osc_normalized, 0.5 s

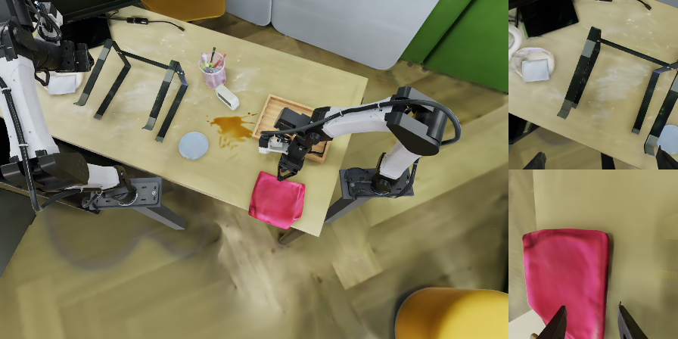R 43 -92 31, -42 42 -80, 78 -28 -56, 43. L 277 444 310, 49 0 -87, 0 -100 0, 92. Camera -241 -4 986, 30 0 -95, -4 -100 -1

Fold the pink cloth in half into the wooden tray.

[-0.001, -0.003, -0.001, 0.000, -0.006, 0.005, 0.09, 0.000, 0.000, 0.000, 0.000, 0.000, 0.000, -1.00]
